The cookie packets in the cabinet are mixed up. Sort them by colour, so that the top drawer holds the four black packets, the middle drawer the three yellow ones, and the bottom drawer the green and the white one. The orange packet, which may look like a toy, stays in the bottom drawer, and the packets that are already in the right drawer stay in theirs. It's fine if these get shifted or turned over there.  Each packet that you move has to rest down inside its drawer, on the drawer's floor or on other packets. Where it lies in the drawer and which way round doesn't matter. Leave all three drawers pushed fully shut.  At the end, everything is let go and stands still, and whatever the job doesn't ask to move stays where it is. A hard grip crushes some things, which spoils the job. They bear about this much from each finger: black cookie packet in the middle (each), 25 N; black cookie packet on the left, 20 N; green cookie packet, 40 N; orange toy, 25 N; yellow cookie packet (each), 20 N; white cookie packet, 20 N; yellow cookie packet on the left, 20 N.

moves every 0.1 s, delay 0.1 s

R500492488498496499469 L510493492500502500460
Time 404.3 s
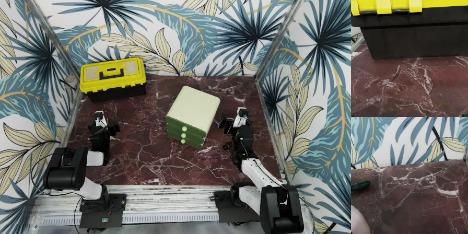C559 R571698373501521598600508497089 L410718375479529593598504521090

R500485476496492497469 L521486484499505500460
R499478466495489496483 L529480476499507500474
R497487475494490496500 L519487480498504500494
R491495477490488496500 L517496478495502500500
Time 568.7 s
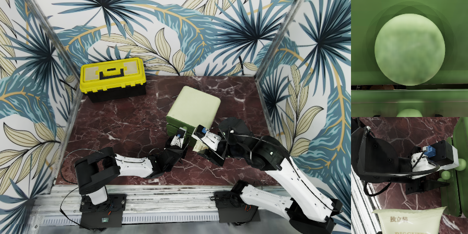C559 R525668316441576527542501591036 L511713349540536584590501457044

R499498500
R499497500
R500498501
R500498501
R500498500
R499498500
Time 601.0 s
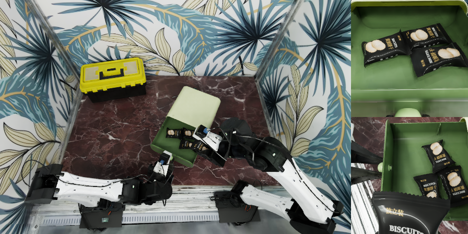C559 R525667315439574528542500591038 L496695315540536584590500457023

L494497498
L495497499
L495497499
L495497499
L495497499
L495497499
L495497499
L495497499
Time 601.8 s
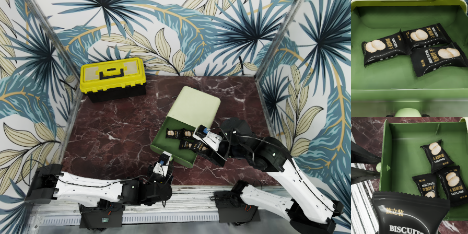C559 R525667315439574528542500591038 L496695315540536584590500457023

L496497500
L497497501
L498497501
L498497502
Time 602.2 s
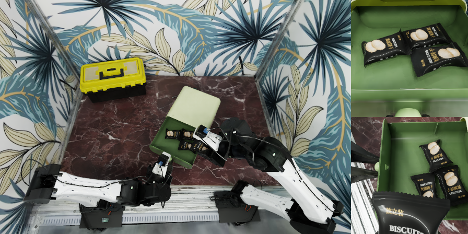C559 R525667315439574528542500591038 L495695314540536584590500457023

L498497502
L498497502
L498497502
L498497502
L499497502
L499497502
L499497502
L499497502
L499497502
L499497501
L499497501
R488504507497500494500 L499497501501499500522
R476509515494500488500 L499497502501499500522
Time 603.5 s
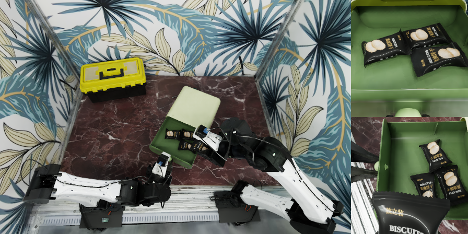C559 R525668316440575528542500591038 L495695315540535584590500457030

R474509517494501487500 L500499501500499500514
R472510519494502486500 L502502500
R475509518494503485500 L503504499
R479499514496502489500 L504504498
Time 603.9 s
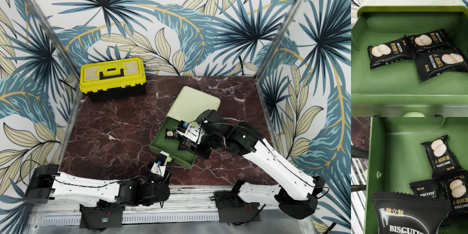C559 R513673322454586520540501591038 L494694315539534586591500459044

R477504516494502487500 L504504498
R478510515493502484500 L504504498
R479509512493502485500 L504504499
R481518510493501485500 L504504499
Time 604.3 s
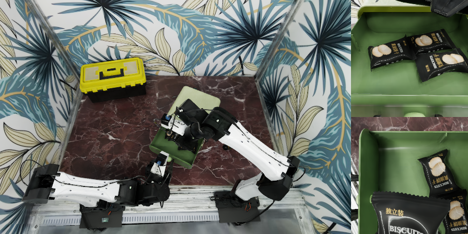C559 R502676329466593515541500591038 L494694315539534586591500459044

R485523508493502485500 L504504498
R488520506494501487500 L504504498
R492525504495501490500 L504504498
R497525500497501493500 L504504498
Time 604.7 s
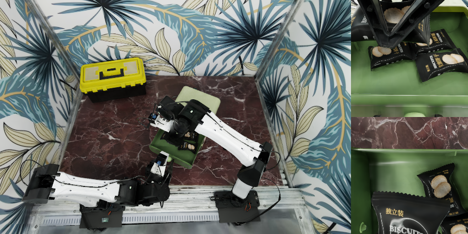C559 R496684333478597509541501591038 L494694315539534586591500459044

R499524499498501495500 L504504498
R498520499498501497500 L504504499
R496518500 L504504499
R496517500 L504504498
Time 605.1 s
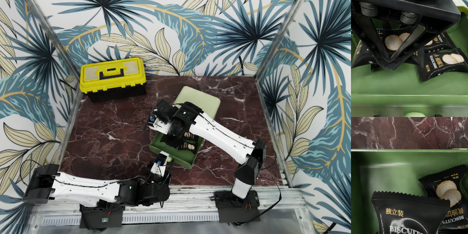C559 R496690333481598508542501591038 L494694315539534586591500459044

R496517500 L504504498
R497513500 L504504498
R497509499 L504504498
R498509499 L504504498
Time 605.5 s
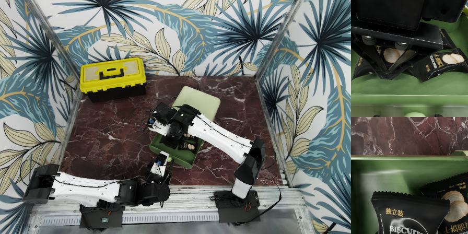C559 R495694333481598508542501591038 L494694315539534586591500459044

R498510498 L504504498
R498511498 L504504498
R499511498 L504504498
R499508498 L504504499
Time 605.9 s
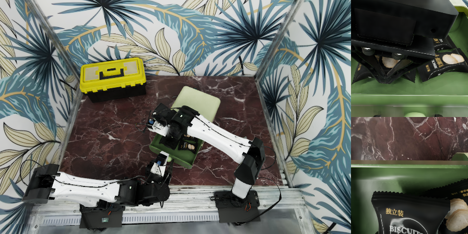C559 R495696334480598508542501591038 L494694315539534586591500459044

R500506497 L504504499
R500504497 L504504498
R501504496 L504504498
R501503496498500497500 L504504498
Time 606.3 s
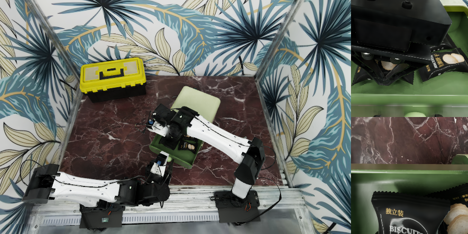C559 R494697334480598509542500591038 L494694315539534586591500459044

R501504496498500497500 L504504498
R501504496498500497500 L504504498
R501503496 L504504498
R501503496 L504504499
R501503496 L504504499
R501503496 L504504498
R501503496 L505504498
R501503496 L505503498
R502502496 L504504498
R501499498 L504504498
R501497499 L504504498
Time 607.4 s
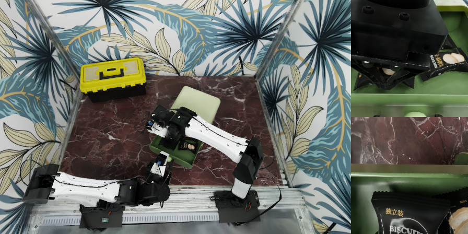C559 R494698333482598507541501591038 L494694315539534586591501459044

R500497500 L504504499
R500498500 L504504499
R500498500 L504504498
R500498500 L505504498
R500498500 L505503498
R500498500 L504504498
R500498500 L504504498
R500498500 L504503498
R500498501 L504504498
L504504499
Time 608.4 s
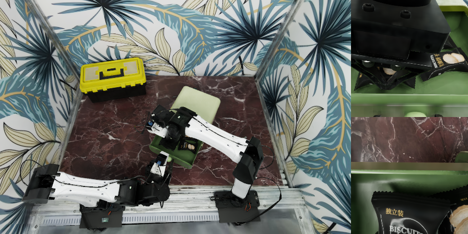C559 R494698333482598507542501591038 L494694315539534586591501459044

L504503499
L504503498
L505503498
R500500501501501500512 L505503498
R500500500501501500512 L505503498
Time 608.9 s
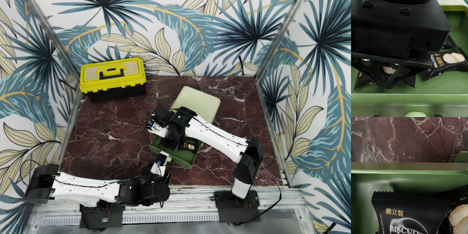C559 R494698333482598507542501591042 L494694315539534586591501459044

R500500500500500500507 L505503498
L505503499
L504503499
L505503498
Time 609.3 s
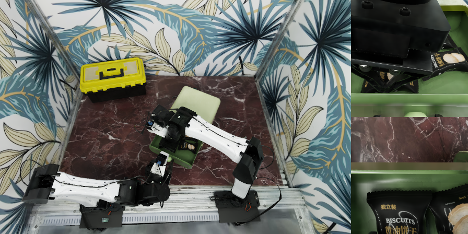C559 R495698333482598508542500591049 L494694315539534586591501459044

R502488499 L505503498
R504475498 L505503498
R509464495501500502500 L505503498
R514463492 L505503498
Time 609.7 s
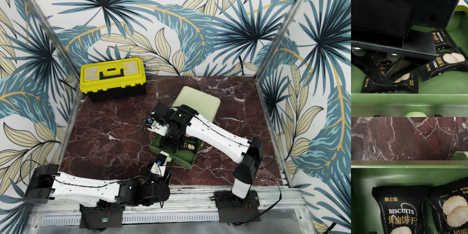C559 R494690334480597509542500591049 L494694315539534586591501459044

R525469485501500504500 L505503498
R533468480504500509500 L505503499
R533472481505500510500 L505503498
R532473480507499514500 L505503498
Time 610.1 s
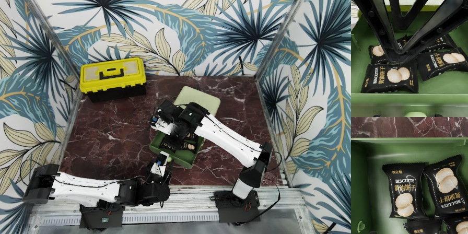C559 R502681328475596512542499591049 L494694315539534586591501459044

R529479483507499517500 L505503498
R525489486506499514500 L504503499
R523484486507499517500 L509503507
R522482486509498519500 L513502515
